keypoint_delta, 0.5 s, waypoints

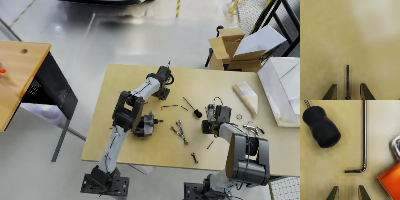R 318 894 414, -1 89 46, 100 1 1, 27. L 75 894 612, 16 94 29, 88 0 -48, 32. Camera 918, 1 84 55, 100 -1 0

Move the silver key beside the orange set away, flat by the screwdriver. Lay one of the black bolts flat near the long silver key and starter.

R522490583507513472498513471 L500500500496500502504500498
